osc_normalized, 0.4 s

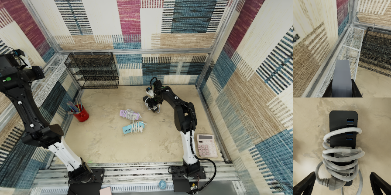R 485 -122 81, 30 25 -92, 62 -78 -1, 89. L 447 536 455, 84 29 -45, 33 -94 0, 24. Camera -113 -55 890, 63 -1 -78, -3 -100 -1

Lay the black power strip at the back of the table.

[0.070, 0.044, -0.213, -0.002, 0.006, -0.001, -0.94, 0.137, 0.045, -0.224, -0.036, 0.079, -0.014, 1.00]
